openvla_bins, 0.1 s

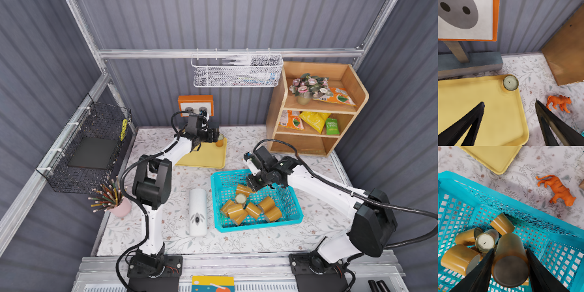R 147 152 829, -20 32 93, 87 -38 31, 49. L -42 -61 989, 40 -15 90, 92 4 -40, 78. Camera 873, -1 -63 -77

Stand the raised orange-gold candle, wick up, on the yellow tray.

122 123 127 132 123 134 18 125 128 122 126 132 123 222
